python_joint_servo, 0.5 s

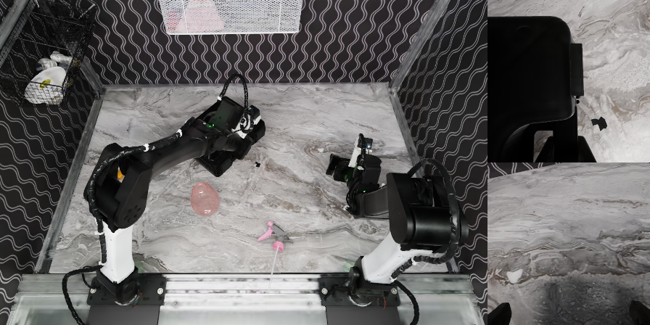R joints -4 96 22 46 1 8, 383 -333 41, 87 -7 -49, -15 -98 -12, 93. L joints -36 116 85 -23 4 5, 415 -9 89, 44 -40 -81, -67 -74 1, 17. Camera -102 -22 852, 51 2 -86, 0 -100 -2
right.servo_j([-0.077, 1.681, 0.377, 0.799, 0.016, 0.147])
right.gripper.move(0.093)
left.servo_j([-0.623, 2.021, 1.484, -0.406, 0.075, 0.081])
left.gripper.move(0.017)

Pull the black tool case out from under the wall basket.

left.servo_j([-0.640, 2.112, 1.463, -0.297, 0.040, 0.038])
left.gripper.move(0.000)
